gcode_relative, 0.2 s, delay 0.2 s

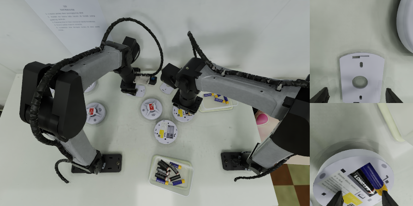R 212 -64 56, -14 -13 -98, -50 -85 18, 49. L 336 161 32, -1 -13 -99, -99 15 -1, 74. Camera 43 73 624, 33 -1 -94, -2 -100 0

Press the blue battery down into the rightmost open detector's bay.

T1 G91 G1 X-0.6 Y-1.1 Z0.2 A0.8 B-0.4 C-0.1 S50.3
T2 G91 G1 X0.0 Y0.1 Z-3.2 A0.0 B0.0 C0.0 S74.1
